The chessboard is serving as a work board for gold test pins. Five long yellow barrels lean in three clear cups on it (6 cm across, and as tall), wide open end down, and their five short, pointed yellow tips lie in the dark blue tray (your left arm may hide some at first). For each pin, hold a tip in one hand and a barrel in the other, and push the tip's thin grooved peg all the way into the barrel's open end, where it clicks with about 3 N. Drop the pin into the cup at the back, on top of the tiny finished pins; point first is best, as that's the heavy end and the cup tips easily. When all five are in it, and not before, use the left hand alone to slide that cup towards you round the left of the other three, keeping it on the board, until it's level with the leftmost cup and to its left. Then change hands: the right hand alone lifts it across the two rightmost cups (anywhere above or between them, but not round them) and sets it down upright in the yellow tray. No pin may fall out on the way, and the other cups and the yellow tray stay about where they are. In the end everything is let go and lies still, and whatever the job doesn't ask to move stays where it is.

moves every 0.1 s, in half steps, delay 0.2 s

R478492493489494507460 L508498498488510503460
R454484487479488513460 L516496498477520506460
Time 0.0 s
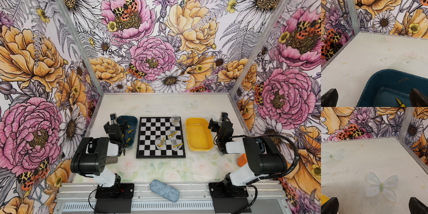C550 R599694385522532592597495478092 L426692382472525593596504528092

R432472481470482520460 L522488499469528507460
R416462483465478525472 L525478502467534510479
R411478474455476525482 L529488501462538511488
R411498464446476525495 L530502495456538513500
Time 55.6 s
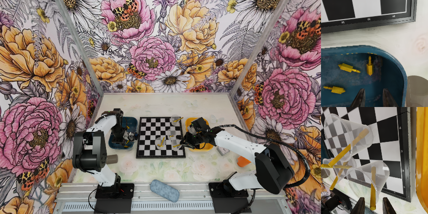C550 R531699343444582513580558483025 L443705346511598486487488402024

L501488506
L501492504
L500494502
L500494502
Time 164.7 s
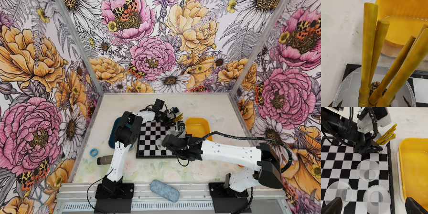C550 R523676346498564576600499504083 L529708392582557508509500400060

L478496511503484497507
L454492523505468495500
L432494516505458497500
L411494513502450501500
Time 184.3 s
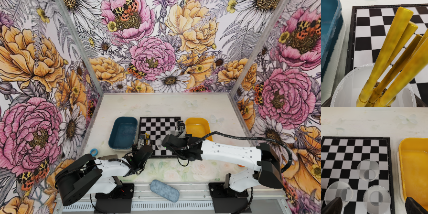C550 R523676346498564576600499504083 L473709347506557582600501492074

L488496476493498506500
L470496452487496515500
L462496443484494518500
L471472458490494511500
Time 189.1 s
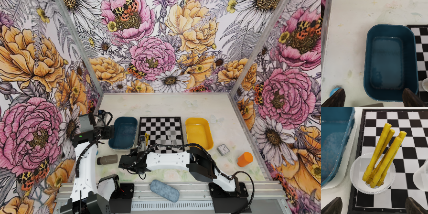C550 R474700337497566575600500504083 L425671353502577564600499498074

R501498504
hold
hold
hold
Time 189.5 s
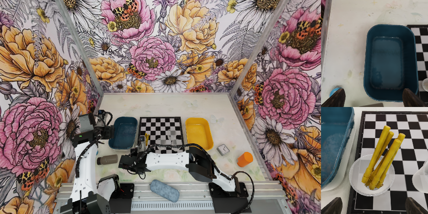C550 R474700338498564577600499503083 L425671353502577564600499498074

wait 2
R499512513
R498522525
R496532534
R499536537
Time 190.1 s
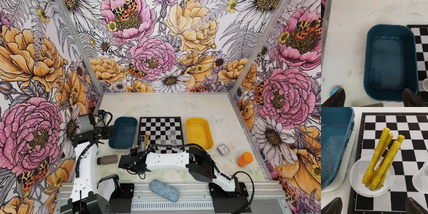C550 R473700338497564577600500503083 L425671353502577564600499498074

R500534533
R500528518497496497500
R500528510497494495500
R502530508497494495500
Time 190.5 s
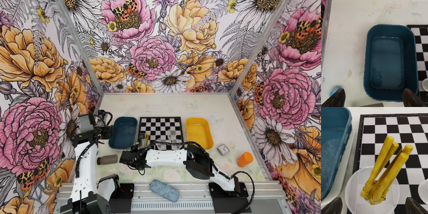C550 R473703344498563578600501501083 L425671353502577564600499498074

R504534509497494495500
R505536513494496493500
R505536513495496495500
R503534512495496495500
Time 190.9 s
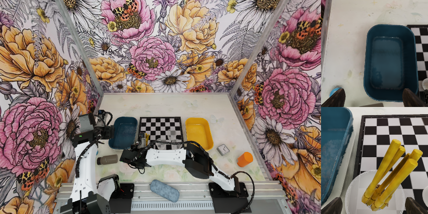C550 R473705346498563578600501502083 L425671353502577564600499498074

R501526506495496497500
R502522500495496497500
R503522497493496498500
R503522497493496496500
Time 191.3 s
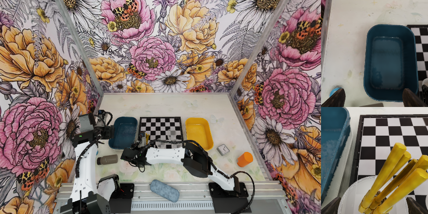C550 R473706348498562578600500502083 L425671353502577564600499498074

R503520497493496496500
R505522497493496496500
R503520495493496498500
R503516495495496497500
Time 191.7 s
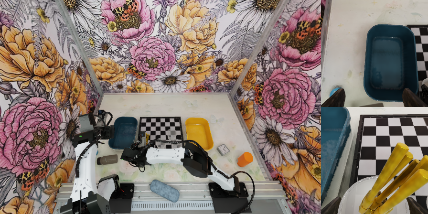C550 R473707348498563578600500503083 L425671353502577564600499498074

R499508496
hold
hold
hold
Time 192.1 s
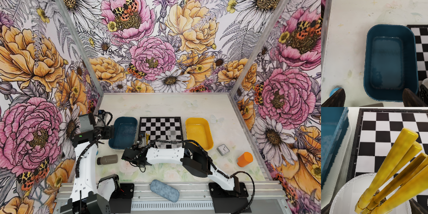C550 R473709348498564576600498504083 L425671353502577564600499498074

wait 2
R502498500500500500495
R502498500500500500495
R500498500500500500494
R498496500500500502494
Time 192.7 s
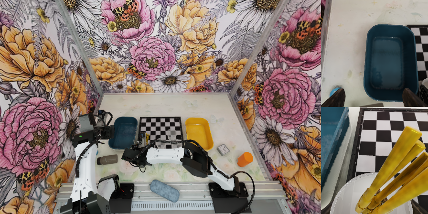C550 R473709348498565576600498504079 L425671353502577564600499498074

R498496500500500502494
R498496500500500502494
R500496500500500502494
R500496500500500500494
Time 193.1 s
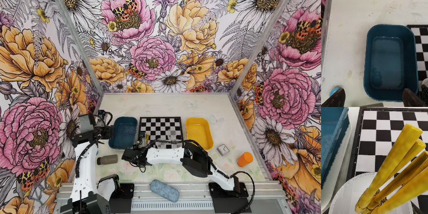C550 R473709348498565576600498504070 L425671353502577564600499498074

R500496500500500500494
R500494500500500500494
R500494500500500500494
R500494500500500500494
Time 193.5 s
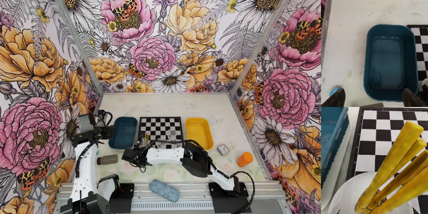C550 R473710348498565576600498504062 L425671353502577564600499498074

R500494500500500500494
R498494500500502502495
R498494500500502502495
R494468499500490500507
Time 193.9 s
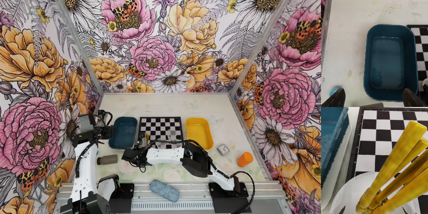C550 R473710348498565576600498504059 L425671353502577564600499498074

R492444500500478498500
R492416500500470498500
R494390501501468504500
R485366508505468513500
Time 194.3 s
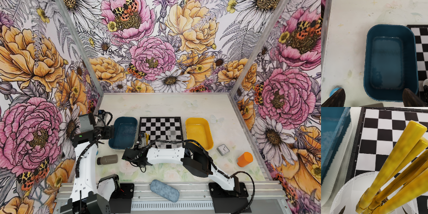C550 R474709347496567574599493512059 L425671353502577564600499498074

R480358511507466519500
R505374513508466517500
R533394517508464515500
R556420519507472511500
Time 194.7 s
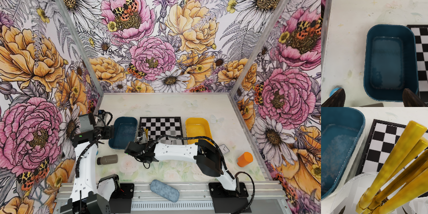C550 R474692347482567572596496527059 L425671353502577564600499498074

R559432525507480513500
R549440525508484517500
R553450522508492517500
R555454522508500517500
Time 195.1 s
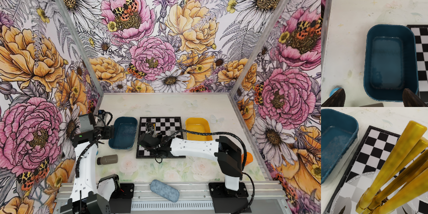C550 R489687350477568569593494537059 L425671353502577564600499498074

R553454522509504519500
R557458523509508519500
R562464526509510519500
R562468526511510518500
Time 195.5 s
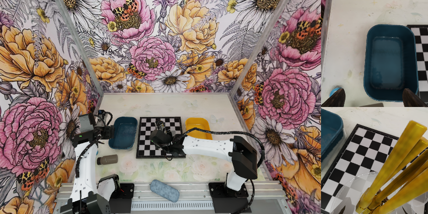C550 R501686352479569570594494535059 L425671353502577564600499498074

R564472528510512516500
R564474528510512516500
R562474528510512516500
R564476528510512516500
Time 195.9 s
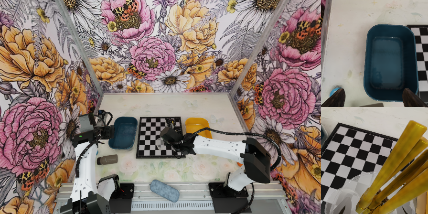C550 R515686355484569571596494528059 L425671353502577564600499498074

R564476528512512516500
R562478528512512516500
R563480530512512516500
R563480532512512514500
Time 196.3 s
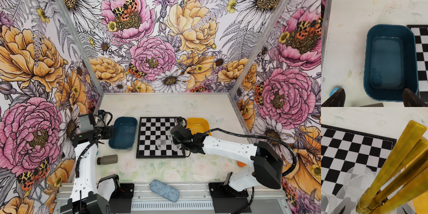C550 R530688358490569572598494519059 L425671353502577564600499498074

R563482532512512514500
R563482532513512513500
R563484532513510513500
R559484531513510513500
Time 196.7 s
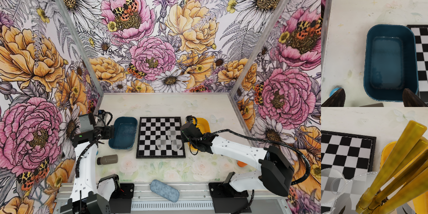C550 R544689361497569573599494510059 L425671353502577564600499498074

R536478528513506511500
R523476525515504511500
R516476525515502511500
R520478524515502511500
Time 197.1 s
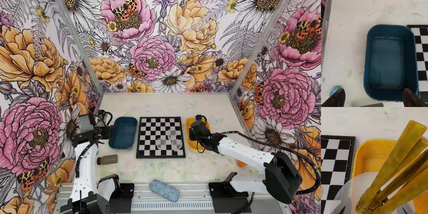C550 R555691364502569572600494503059 L425671353502577564600499498074

R520478524515502511500
R512476524515500511500
R503474522515500511500
R501472522515500511500
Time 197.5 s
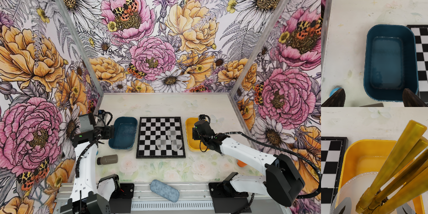C550 R561692364504569572600494500059 L425671353502577564600499498074

R501474522517500510500
R503474522517500510500
R503474522517500510500
R497472521517500510500
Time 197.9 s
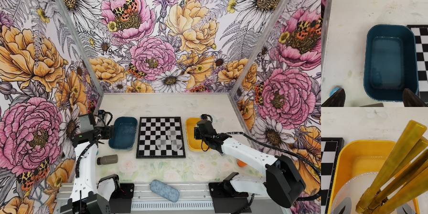C550 R564692365505570572600494499059 L425671353502577564600499498074

R491470521517498510500
R486470520517498510500
R486470520517498510500
R488470519517498510500
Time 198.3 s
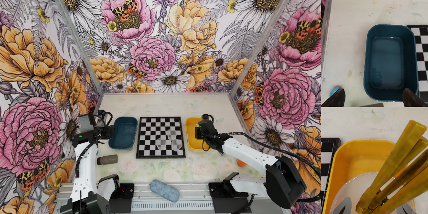C550 R565692365505569572600495498059 L425671353502577564600499498074

R488470519517498510500
R490472517514498509500
R489478515512500507500
R492488510507500504500
R496494507
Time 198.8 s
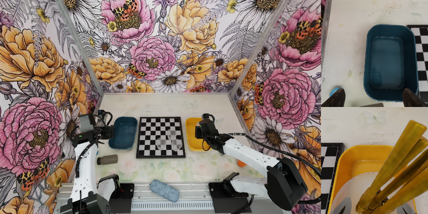C550 R564690367502566575600498499059 L425671353502577564600499498074

R499498502
hold
hold
hold
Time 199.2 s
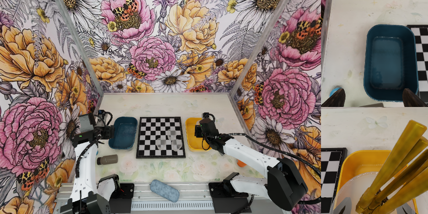C550 R563688368501564577600499499059 L425671353502577564600499498074

R500528500
R500554500
R502582500
R500594502
R498580507
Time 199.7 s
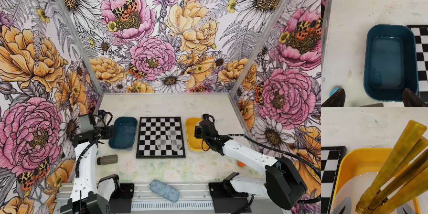C550 R564695367502565576600498499059 L425671353502577564600499498074

R493560512507500504500
R490534517510500506500
R490520517508500506500
R493516514507500504500
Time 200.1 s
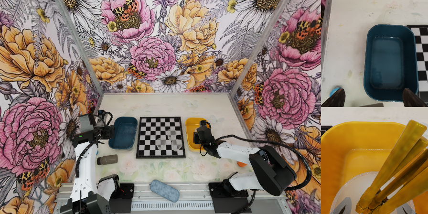C550 R564709366503567575600497499059 L425671353502577564600499498074

R494520510
R499528502
R498530500
R500520500
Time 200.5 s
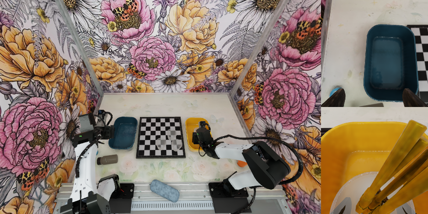C550 R563711367501564577600499499059 L425671353502577564600499498074

R498512500
R500508502
R500508500
R502510500498500499515
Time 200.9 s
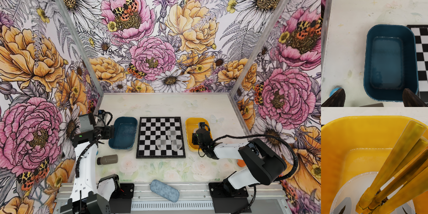C550 R563712368501563577600500499059 L425671353502577564600499498074

R501512498496500499515
R501512498495500497509
R502516493493500496500
R502514493493500498500
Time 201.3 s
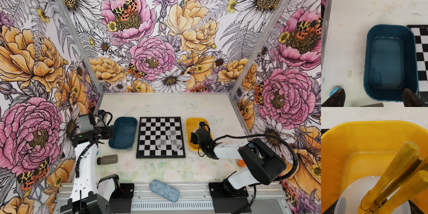C550 R563712368501562578600501499073 L425671353502577564600499498074

R503508495
R502488481
R501468469
R502442458
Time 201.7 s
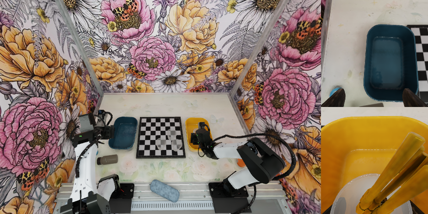C550 R563713368501564577600499499073 L425671353502577564600499498074

R501428452
R509418444
R517412440495506495500
R522392439495506495500
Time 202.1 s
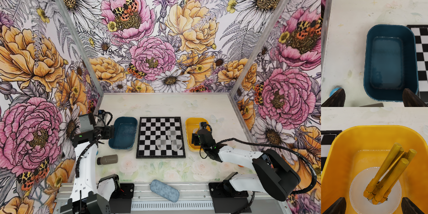C550 R562702361498563578600502501073 L425671353502577564600499498074

R527384434494506493500
R532386427491506490500
R535392424489506488500
R535436442489508488500
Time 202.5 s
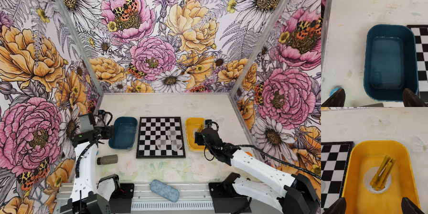C550 R562681354496560580600504502073 L425671353502577564600499498074

R536478461489508488500
R531510474491508488500
R521508485494506491500
R513498493499506496500
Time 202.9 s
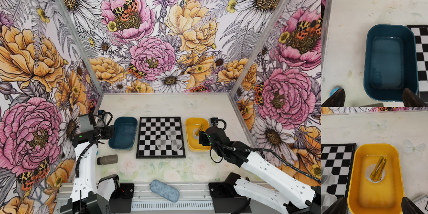C550 R564673348499564577600501501073 L425671353502577564600499498074

R511494495
R508492498
R504490499
R500488500
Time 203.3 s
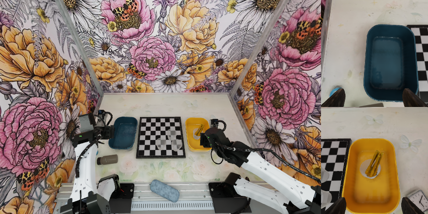C550 R566674347502565576600499499073 L425671353502577564600499498074

R498490500
R499492502
hold
hold
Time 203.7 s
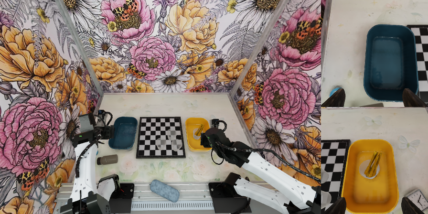C550 R566673346502565576600499498073 L425671353502577564600499498074

hold
hold
hold
hold
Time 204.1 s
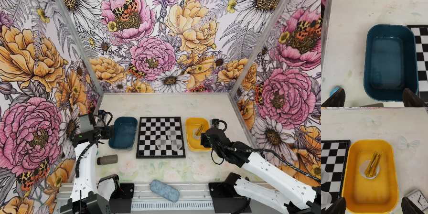C550 R566673346502564576600499498073 L425671353502577564600499498074

hold
hold
hold
hold
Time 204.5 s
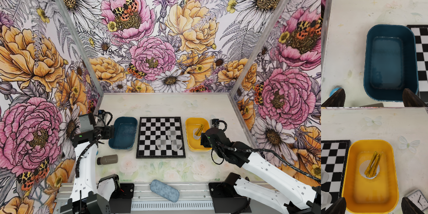C550 R566673347502564576600499498073 L425671353502577564600499498074

hold
hold
hold
hold
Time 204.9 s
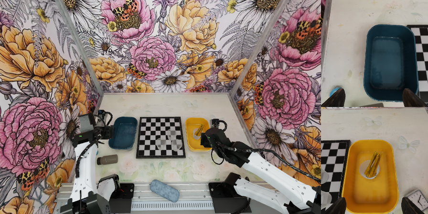C550 R566673347502564576600499498073 L425671353502577564600499498074

done
